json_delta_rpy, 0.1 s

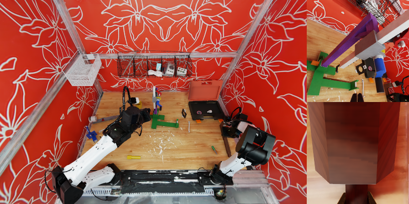R 276 -458 18, 24 -3 -97, -12 -99 -1, 22. L 296 94 300, 81 -46 -36, -15 -76 64, 3. Camera -138 59 881, 65 1 -76, 0 -100 -1

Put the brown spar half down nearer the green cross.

{"right": {"position": {"x": 0.3, "y": 0.6, "z": 2.5}, "grip": 0.00}, "left": {"grip": 0.02}}
